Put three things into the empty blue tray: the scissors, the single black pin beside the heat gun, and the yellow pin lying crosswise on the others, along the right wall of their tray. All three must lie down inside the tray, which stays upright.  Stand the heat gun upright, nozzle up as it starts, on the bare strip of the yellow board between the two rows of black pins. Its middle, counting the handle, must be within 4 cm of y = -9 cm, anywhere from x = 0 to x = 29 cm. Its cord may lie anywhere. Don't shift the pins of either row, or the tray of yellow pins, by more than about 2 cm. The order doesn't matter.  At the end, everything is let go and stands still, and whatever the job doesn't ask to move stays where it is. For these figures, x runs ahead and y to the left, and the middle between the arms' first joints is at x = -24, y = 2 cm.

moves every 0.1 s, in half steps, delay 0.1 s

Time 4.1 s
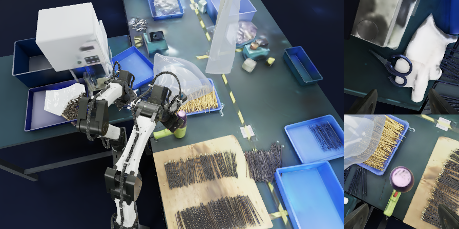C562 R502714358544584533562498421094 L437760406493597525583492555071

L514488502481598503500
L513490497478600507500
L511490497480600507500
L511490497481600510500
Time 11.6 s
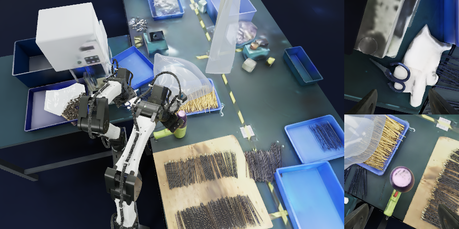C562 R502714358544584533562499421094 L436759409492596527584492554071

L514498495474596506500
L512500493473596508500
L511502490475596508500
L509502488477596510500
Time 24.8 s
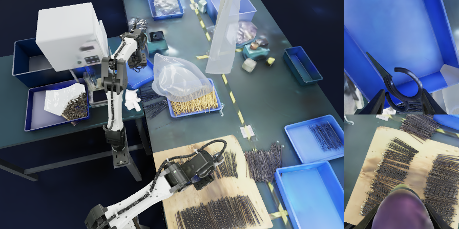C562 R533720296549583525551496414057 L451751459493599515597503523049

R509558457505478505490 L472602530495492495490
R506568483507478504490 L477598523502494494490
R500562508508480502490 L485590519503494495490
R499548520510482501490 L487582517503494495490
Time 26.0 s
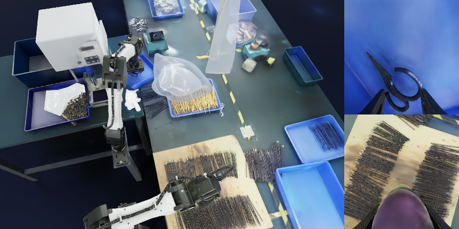C562 R535732285546585526555496417057 L445767462492599514596503529049

R502508515508492500490 L496536509
R503506513508494500490 L498522506
R503506513506494500490 L503508505
R503506513506496502490 L505502503
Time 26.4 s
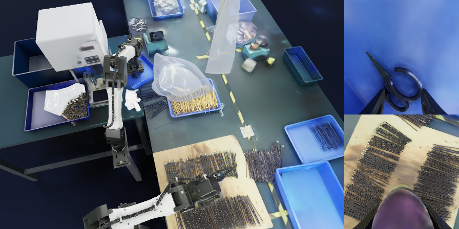C562 R535733285546584528557497418057 L443772463492599512595504530049

R503506513506496502490 L503502503
R501506511 L503502503
R501506511 L503502503
R499504510 L503502503
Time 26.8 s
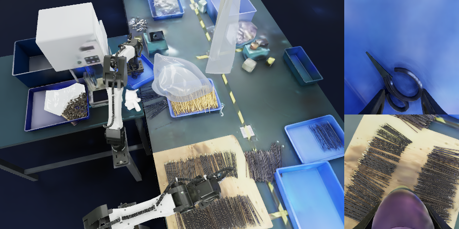C562 R535733285546584530558497418057 L443772463492599513595504530049

R498506508 L503502503
R499504498
R501502490493506502490
R501502490493506502490
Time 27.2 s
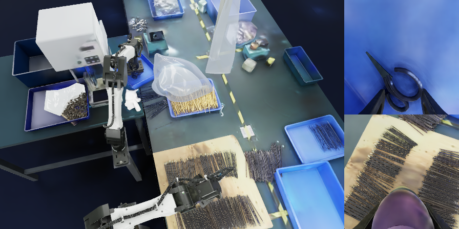C562 R535733288544583535560501420057 L443772463492599513595503530049

R501502488494506500490
R501502488494506500490
R501502488494506500490
R501502490494506500490
R501502490496504501490
R501502490496504501490
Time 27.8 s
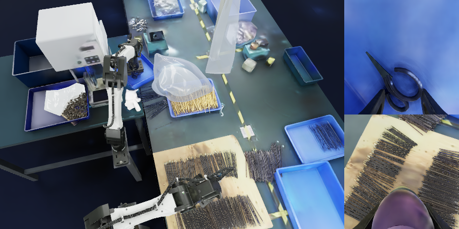C562 R535733288545583534560501420057 L443772463493599513595503530049

R500502492
R498502493
R498502493
R498502493
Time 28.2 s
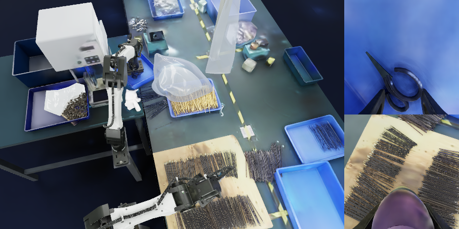C562 R535733288545583534559501420057 L443772463493599513595503530049

R498502493
R498502493
R498502493496502501538 L501502502502500499514
R498502493496502501538 L501502502502502499512
R497502495498500501531 L501502502502502499511
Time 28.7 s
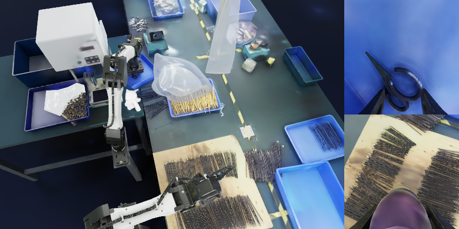C562 R536733287547583532558499419077 L443772463493599513595503531055

R487512503502496507500
R482514506504494509500
R482514506504494509500
R483516504502496509500
R483514504502496509500 L504494501
R483514502502496509500 L504490501
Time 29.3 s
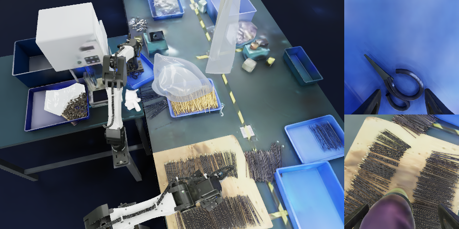C562 R537732286549582530557496418093 L443772463494599513595501531060

R480506499502496509500 L512468501505502503500
R479498494500498506500 L520444501507502504500
R471474484 L535408491509504504500
R465448476 L548374482513506505500
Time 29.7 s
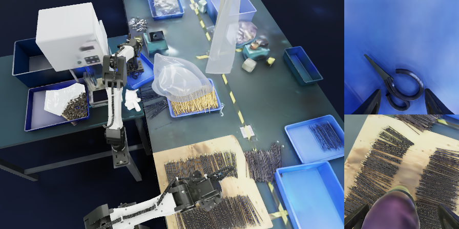C562 R535732286545584531558499418093 L443772463494599513595501531060

R451410465 L555366438511514505500
R445380457499500496500 L547362399507522504500
R446374436498512499500 L533390349498528506500
R445386418495524505500 L525422331493532504500
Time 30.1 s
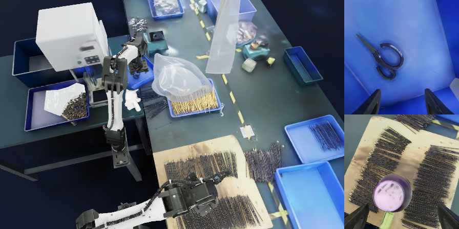C562 R530720281547583531556500417093 L452761455496598518597499524060

R452416405492536514500 L528448321488542505500
R458440400491544518500 L529456324488546505500
R465458410491544518500 L532456330495558505500
R474468419491542518500 L534456331497564503500
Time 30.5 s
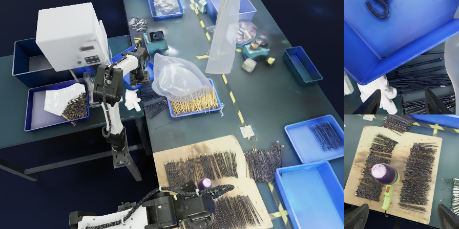C562 R525704268550584523541501409093 L457757428499599512600500506060

R481480437492532514500 L534462331499576504500
R488488449493526513500 L534468331501584504500
R492498467493518511500 L532476329501588504500
R497498479492512506500 L530480328501590504500
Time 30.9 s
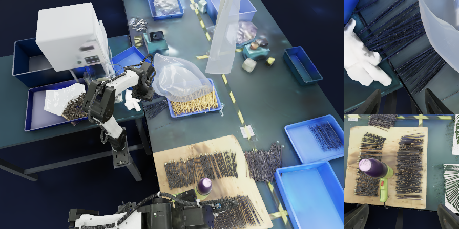C562 R522700260548586516528502404093 L465755403504599512595499469060

R500498485493508504500 L548488347506592502500
R502498486493508502500 L561496361508594502500
R505496487494508500500 L575506404511584497500
R505496487494508500500 L587510444517572490500
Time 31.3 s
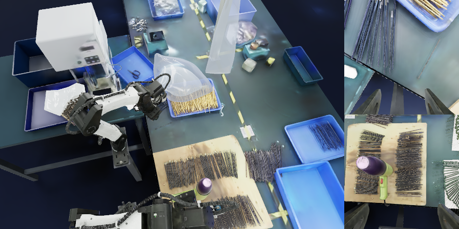C562 R521700259546588514526502403093 L476756379512599510569499428060

R505496489494506500500 L580516479519552484500
R503498495 L570526493516542486500
L540526496513528491500
L521520499510518494500
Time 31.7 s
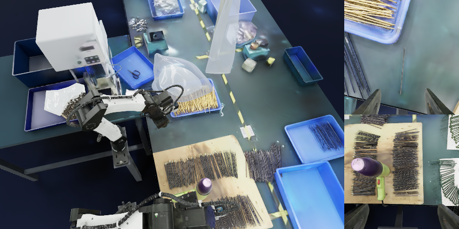C562 R522700257546588510523500403093 L488761374522597511548499412060

L508506500509512496500
L502496499506510500500
L499490496506508502500
L495490495503508503500
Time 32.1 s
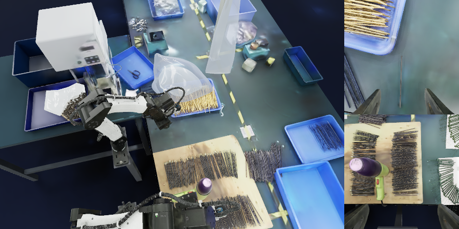C562 R522700257546588510522499402093 L491764375525596513545500411060

L492490492503506505500
L489492493503506505500
L489492493503506505500
L488492497
